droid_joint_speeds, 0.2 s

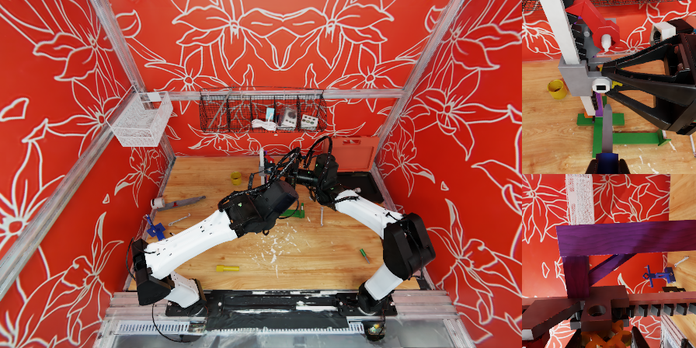R joints 28 95 68 24 -48 89, 366 22 304, 26 96 -4, -3 -4 -100, 32. L joints -61 84 89 -50 -46 -34, 277 40 316, 86 -9 -51, -12 -99 -2, 15. Camera -138 59 881, 65 1 -76, 0 -100 -1

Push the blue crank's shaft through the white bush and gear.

[0.06, 0.05, 0.05, 0.00, 0.06, 0.01, 1.00, 0.00, 0.00, 0.00, 0.00, 0.00, 0.00, 1.00]
